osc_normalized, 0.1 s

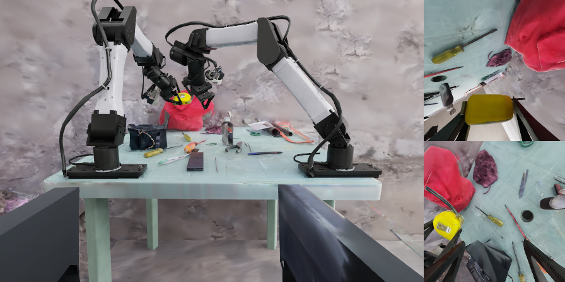R 360 81 179, 62 -2 -78, -65 -58 -50, 91. L 476 170 178, 50 -56 -66, 84 13 52, 60. Camera -657 30 236, 98 0 -21, 0 -100 0

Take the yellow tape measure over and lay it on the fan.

[-0.098, 0.015, -0.107, -0.114, 0.102, 0.145, -1.00, -0.026, 0.165, -0.009, -0.011, 0.110, 0.009, 0.16]
